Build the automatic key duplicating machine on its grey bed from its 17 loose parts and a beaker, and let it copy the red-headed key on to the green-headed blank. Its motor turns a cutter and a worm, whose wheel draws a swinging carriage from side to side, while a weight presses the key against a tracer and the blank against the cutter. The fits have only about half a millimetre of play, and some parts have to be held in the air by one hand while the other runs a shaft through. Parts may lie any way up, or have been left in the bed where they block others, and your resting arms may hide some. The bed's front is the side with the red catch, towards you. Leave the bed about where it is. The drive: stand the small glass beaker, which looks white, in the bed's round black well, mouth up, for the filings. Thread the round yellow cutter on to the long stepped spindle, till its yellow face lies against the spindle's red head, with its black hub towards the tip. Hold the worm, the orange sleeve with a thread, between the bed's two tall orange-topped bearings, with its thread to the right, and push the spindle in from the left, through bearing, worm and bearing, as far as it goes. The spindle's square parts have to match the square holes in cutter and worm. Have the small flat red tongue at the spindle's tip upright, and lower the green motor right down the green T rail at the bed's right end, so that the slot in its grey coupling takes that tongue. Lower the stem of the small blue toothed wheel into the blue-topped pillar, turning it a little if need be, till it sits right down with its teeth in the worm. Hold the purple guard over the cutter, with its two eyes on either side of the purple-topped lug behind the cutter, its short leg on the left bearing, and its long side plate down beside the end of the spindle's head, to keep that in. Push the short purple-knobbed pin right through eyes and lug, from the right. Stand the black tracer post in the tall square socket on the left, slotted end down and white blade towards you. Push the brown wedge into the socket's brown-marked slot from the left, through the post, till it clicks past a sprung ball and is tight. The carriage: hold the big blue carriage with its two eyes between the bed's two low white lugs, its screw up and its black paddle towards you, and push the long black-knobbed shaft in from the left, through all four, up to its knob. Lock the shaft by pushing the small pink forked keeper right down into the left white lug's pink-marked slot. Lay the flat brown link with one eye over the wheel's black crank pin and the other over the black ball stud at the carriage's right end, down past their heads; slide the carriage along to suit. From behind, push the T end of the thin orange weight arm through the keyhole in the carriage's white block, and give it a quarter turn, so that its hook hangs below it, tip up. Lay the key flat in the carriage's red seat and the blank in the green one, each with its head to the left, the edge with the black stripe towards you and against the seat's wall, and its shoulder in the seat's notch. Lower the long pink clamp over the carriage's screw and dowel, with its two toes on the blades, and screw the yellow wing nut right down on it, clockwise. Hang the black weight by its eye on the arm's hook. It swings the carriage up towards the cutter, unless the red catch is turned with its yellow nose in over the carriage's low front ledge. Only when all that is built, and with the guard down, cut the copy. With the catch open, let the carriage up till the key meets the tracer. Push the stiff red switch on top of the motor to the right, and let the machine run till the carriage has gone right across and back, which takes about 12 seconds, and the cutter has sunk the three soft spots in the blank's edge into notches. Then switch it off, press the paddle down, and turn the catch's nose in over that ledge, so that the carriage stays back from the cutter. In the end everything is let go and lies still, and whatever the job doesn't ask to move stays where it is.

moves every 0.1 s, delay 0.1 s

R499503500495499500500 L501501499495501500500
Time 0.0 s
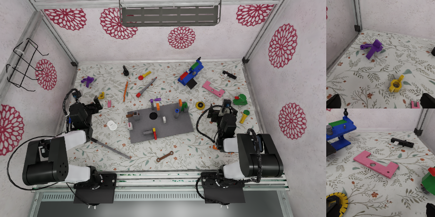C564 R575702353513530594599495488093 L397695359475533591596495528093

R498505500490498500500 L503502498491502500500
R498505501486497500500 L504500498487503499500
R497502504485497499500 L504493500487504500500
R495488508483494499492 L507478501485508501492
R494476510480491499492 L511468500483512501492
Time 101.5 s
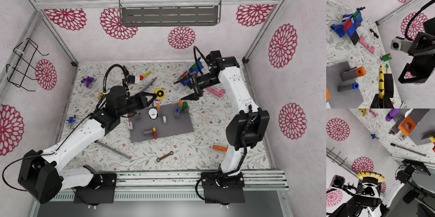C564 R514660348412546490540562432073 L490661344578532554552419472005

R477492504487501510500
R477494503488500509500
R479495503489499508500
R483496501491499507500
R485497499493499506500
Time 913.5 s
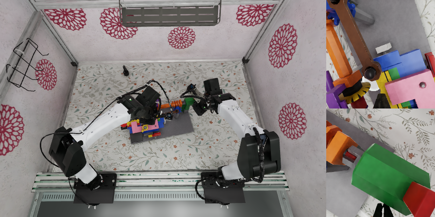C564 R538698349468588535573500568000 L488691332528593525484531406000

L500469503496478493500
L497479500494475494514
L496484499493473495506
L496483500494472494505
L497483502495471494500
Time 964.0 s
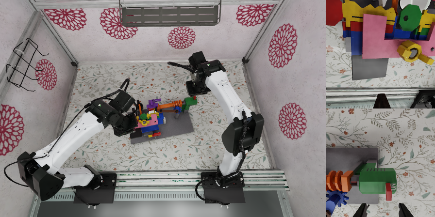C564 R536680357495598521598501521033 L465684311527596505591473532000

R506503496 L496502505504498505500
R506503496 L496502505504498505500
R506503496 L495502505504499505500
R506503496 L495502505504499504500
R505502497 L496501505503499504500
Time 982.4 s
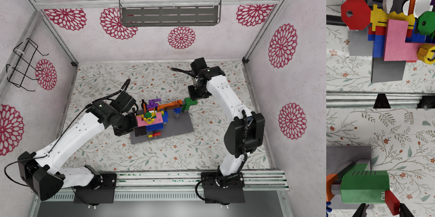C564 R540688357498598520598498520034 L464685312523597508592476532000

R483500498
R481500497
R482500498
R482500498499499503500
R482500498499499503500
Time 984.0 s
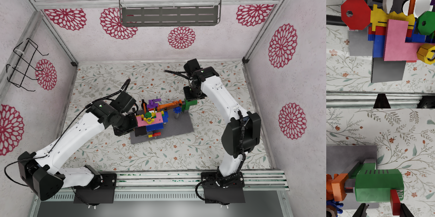C564 R535688355500598521598496519034 L464685312523597508592476532000

R492501501500498503500
R492501501500498503500
R492501501500498503500
R492501501500498503500
R492501501500498503500
R492501501500498503500
R492501501500498503500
R492501501500498503500
R492501501500498503500
R496501502500498503500
R500501503500498504500
R500501503500497504500
R502501503500498504500
R505501504500498503500
R506501504500498503500
R509501504500499503500
R512501505
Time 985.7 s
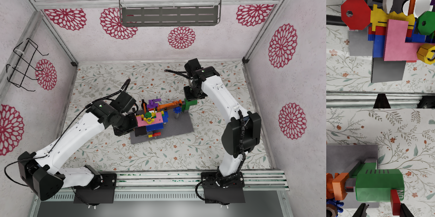C564 R535688355498598520598498520034 L464685312523597508592476532000

R514501505
R514501505
R513501505
R513501505
R514501505
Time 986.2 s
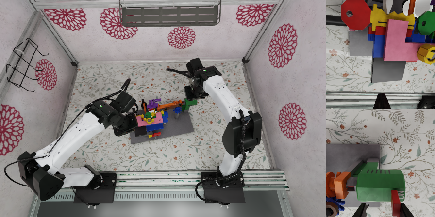C564 R535688355495598518598501521034 L464685312523597508592476532000

R513501505502501498500
R511501503502501497500
R511502500501502496500
R511501498500502496500
R511500497499502496500
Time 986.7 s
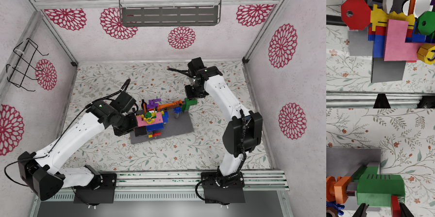C564 R535688357492598520597503522034 L464685312523597508592476532000

R510498497500502496500
R508498496500501497500
R505498496
R503498497
R502499498
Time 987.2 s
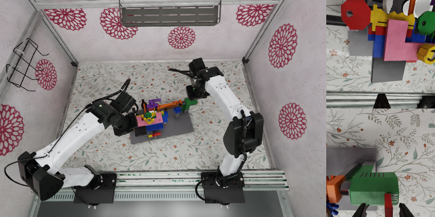C564 R537688357495598521598501521034 L464685312523597508592476532000

hold
hold
hold
hold
R501492497498500499500 L510508504499500498500
R502484493497500499500 L520515508498500497500
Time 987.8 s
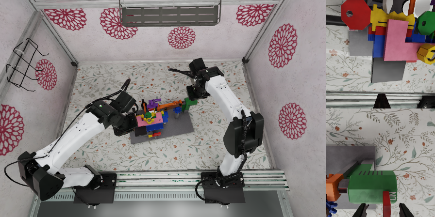C564 R538688356496598520598500521034 L464685312523597508592476532000

R502472492496500499500 L522521508496500498500
R501464493496499499500 L521523504495501498500
R497460499499497502500 L515514501497501498500
R493463503500494504500 L510506499498501497500
R492478504499494505500 L506502497498501497500
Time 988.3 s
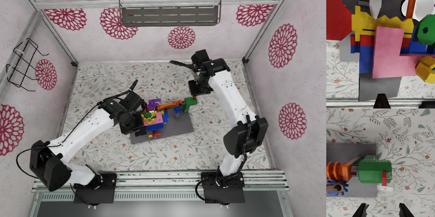C564 R538673355495597522598500522034 L469692315522597505592478533000

R490490501498491507495 L504502496
R489499498497488510495 L504502496
R488502495499483513494 L503502496
R486500493503480517500 L503503497
R484501488506478519495 L501503497
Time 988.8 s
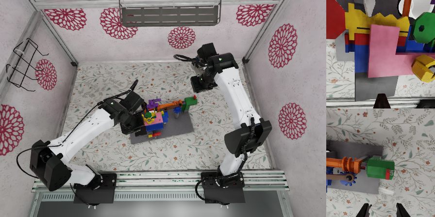C564 R538668354484596521594508533027 L470692315524597504592476532000

R482498487510477520500 L500502498
R480499489513476521494 L500502499
R480503490514476521500
R480506491516476521493
R479508491517477520495
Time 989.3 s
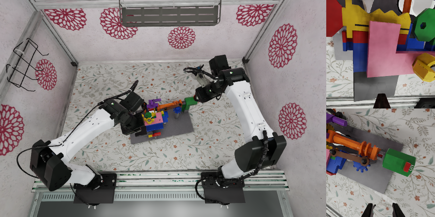C564 R537671345461590521581522555018 L471692314525597503591476532000

R479507491519477520493
R478507491521478520495
R479508491523478520494
R479509490524479519500
R479510490525479519493
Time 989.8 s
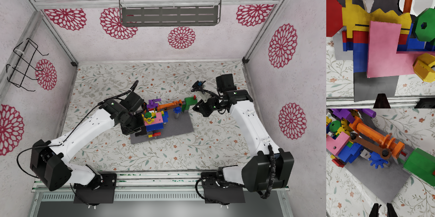C564 R534679336441577524562524575006 L471692314525597503591476532000

R478511490526480518500
R477513489527480517500
R475514489528480517500
R472515493531482516500
R468517496532484515500
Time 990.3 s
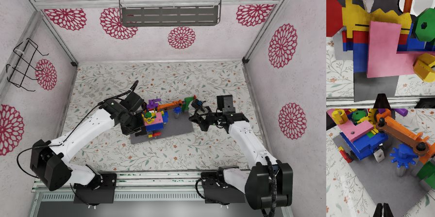C564 R529691327425561527542513590000 L471692314525597503591476532000

R462513500527489513500
R456508503522492513500
R455504507517495512500
R458505506510498511500
R463502505506500510500
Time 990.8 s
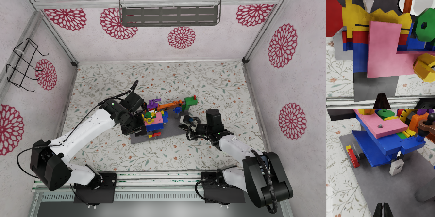C564 R516703321416546528529496596000 L471692314525597503591476532000

R468498505504501509500
R473497504503502508500
R480497504502502507500
R484499501500501506500
R486500499499500505500
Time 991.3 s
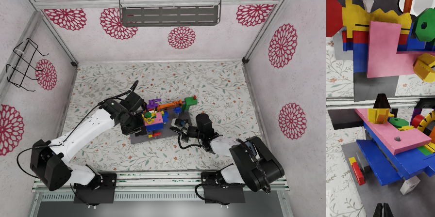C564 R507706321413540528529495596000 L471692314525597503591476532000

R487502496498499504500
R488503495498498503500
R489504495498498502500
R489505494498498502500
R489505494497498502500
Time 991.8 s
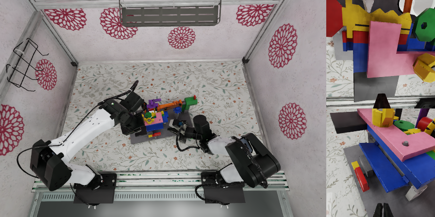C564 R504706319412539527528497596000 L471692314525597503591476532000

R491505495498499502500
R493503497498499502500
R494502498
R495501499
R495501499
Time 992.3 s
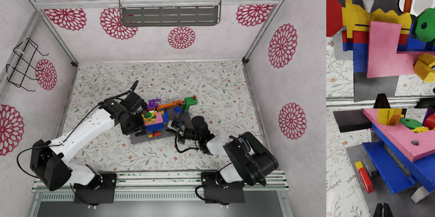C564 R502707318412539526527498596000 L471692314525597503591476532000

R495501499
R495501499
R496499499
R497498500
R499498500
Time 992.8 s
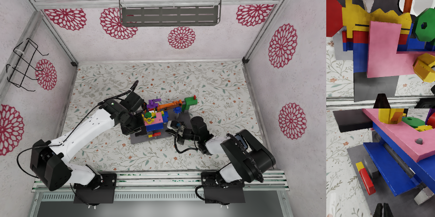C564 R501708318411539525527499596000 L471692314525597503591476532000

hold
hold
hold
L500505501501499501500
L501511503502499500500
L501512502504499501500
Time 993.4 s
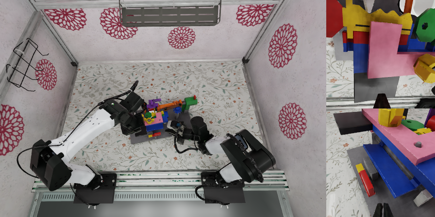C564 R501708318411538525527499596000 L470693314524597503592476533000

L502509502506499501500
L504504501508499501500
L503501501510499500500
L502500501511498500500
L502499502511498500500
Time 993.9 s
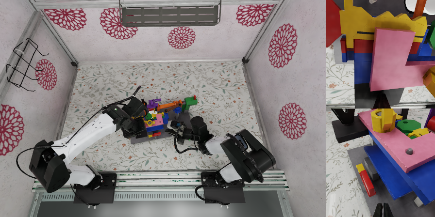C564 R501707318411538525527499596000 L471698312522597506592477531000

L502499502511498500500
L502499502511498500500
L502499502511499500500
L502499502511499500500
L502499502511498500500
